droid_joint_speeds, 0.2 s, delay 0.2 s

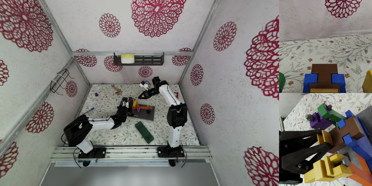R joints 13 112 106 -68 -58 -24, 372 -73 239, -5 85 -53, 69 -35 -63, 33. L joints -50 95 44 38 -39 -9, 365 30 179, 96 -19 -19, -19 -98 0, 24. Camera -118 -61 887, 64 -1 -77, -1 -100 0

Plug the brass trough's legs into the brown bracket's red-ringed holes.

[0.00, 0.00, 0.00, 0.00, 0.00, 0.00, 0.62, 0.00, -0.01, 0.01, -0.03, 0.00, 0.00, 0.55]
